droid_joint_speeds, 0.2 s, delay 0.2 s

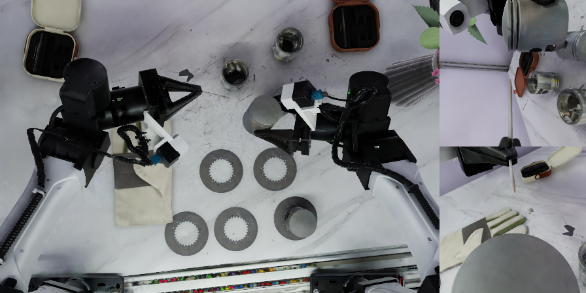R joints 10 100 57 -2 -65 -24, 361 -86 151, 14 95 -29, 92 -23 -31, 57. L joints -16 102 65 8 55 102, 401 43 200, 25 -93 -26, -27 19 -94, 2. Camera 274 12 865, 5 -2 -100, -1 -100 2

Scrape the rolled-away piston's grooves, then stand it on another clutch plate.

[0.01, 0.00, 0.00, -0.01, 0.02, 0.00, 0.82, 0.00, -0.01, -0.01, 0.00, 0.00, 0.00, 1.00]
